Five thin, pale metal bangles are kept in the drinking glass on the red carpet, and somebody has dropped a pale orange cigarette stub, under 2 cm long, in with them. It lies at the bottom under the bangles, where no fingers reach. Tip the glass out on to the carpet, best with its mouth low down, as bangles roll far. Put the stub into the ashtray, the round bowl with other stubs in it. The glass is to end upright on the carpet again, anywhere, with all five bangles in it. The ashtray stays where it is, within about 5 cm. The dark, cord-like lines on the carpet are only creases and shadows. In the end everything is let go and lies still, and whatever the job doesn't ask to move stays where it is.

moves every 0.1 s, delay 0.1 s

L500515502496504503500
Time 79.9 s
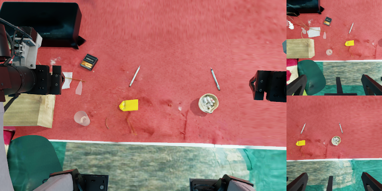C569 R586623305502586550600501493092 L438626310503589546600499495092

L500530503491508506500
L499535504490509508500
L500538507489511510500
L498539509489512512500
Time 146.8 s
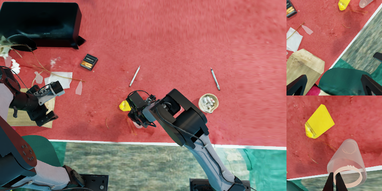C569 R495749313475596515580529448005 L416691309523596515557499418091

R498524503
R498515503
R499507502
R499500501501500501514
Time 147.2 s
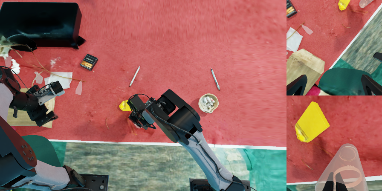C569 R495756313475595516580530448005 L416691309523596515557499418091

R499499501501500501507
hold
hold
hold
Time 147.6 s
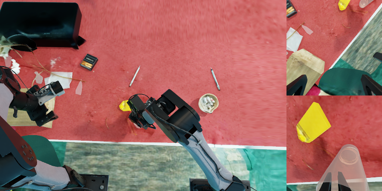C569 R495756314474595516580531449013 L416691309523596515557499418091

hold
hold
R502489499
R503478498
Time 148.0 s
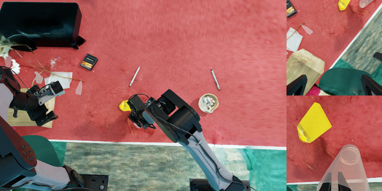C569 R495756314474595517580531449013 L416691309523596515557499418091

R506462496
R507446497
R516446504500495498507
R529457507498490494507
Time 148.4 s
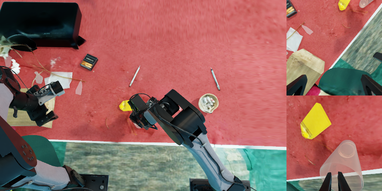C569 R495748313473595517580532450014 L416691309523596515557499418091

R545479505495485489500
R557494502492482485500
R543496498493485488500
R537498500494482488500
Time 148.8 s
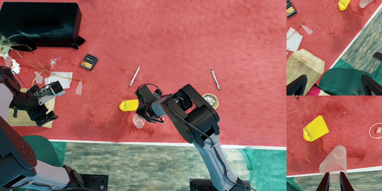C569 R508743316480597512589523460019 L416691309523596515557499418091

R536502504495480488500
R528502504496484491500
R532516500495484488500
R535531494493482485500
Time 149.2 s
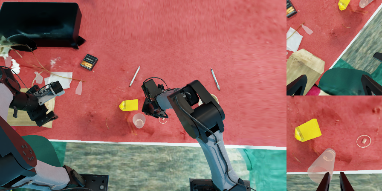C569 R513743320483598509595519474019 L416691309523596515557499418091

R529528492493485486500
R528530493493487487500
R525527497495488488500
R521527500496489488500
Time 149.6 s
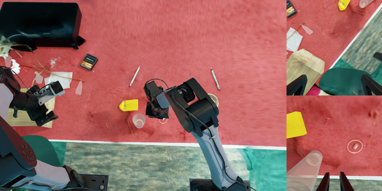C569 R518752319491600503599509488019 L416691309523596515557499418091

R520525496496492490500
R518521495496496492500
R516517496496498494500
R513515498497500495500
